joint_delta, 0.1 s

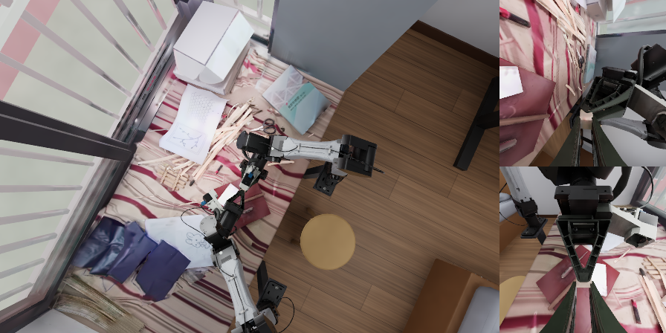R joints 14 94 53 -18 -62 -55, 294 -79 142, 2 92 -39, 100 -2 0, 18. L joints -35 104 61 7 49 -62, 295 -56 148, -1 -93 -38, 0 -38 93, 15. Camera 284 -99 1127, 3 -6 -100, -89 -45 0

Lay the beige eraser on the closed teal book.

R500500500501500501490 L500500500500500500512
